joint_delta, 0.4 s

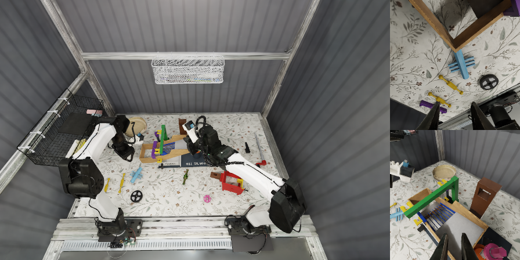R joints 37 80 62 -6 -5 -3, 340 -15 259, 64 64 -42, 70 -71 -1, 16. L joints -2 102 91 -86 0 38, 297 297 152, -13 0 -99, -64 -76 8, 36. Camera -119 -55 894, 63 0 -78, -1 -100 -1

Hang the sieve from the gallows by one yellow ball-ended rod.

R500500500500500500499 L563557437497475357501
